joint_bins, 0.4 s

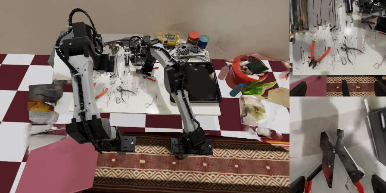R joints 26 150 138 -71 -9 -52, 466 53 16, 4 20 -98, 98 -20 0, 94. L joints 13 77 97 -84 6 12, 273 243 295, 44 0 -90, -1 -100 0, 94. Camera -165 26 846, 47 3 -88, 4 -100 -2

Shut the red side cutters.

128 130 132 126 128 128 88 128 128 128 128 128 128 255
